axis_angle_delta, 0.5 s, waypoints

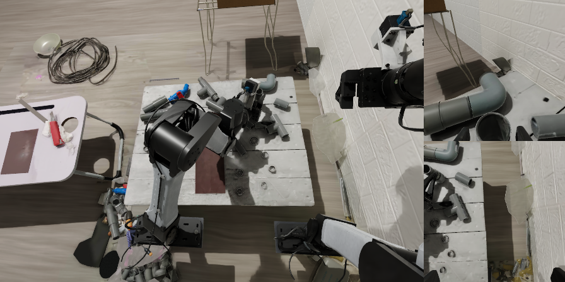R 273 -254 306, 45 1 -89, 0 -100 -1, 95. L 448 -65 67, 83 -52 -19, -53 -85 0, 41. Camera 0 0 700, 39 12 -91, 5 -99 -11

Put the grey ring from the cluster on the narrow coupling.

right position: 0.0 0.0 0.0
left position: -1.5 0.9 2.5; rotation: -0.79 0.25 -0.56 0.2; gripper: 4.2
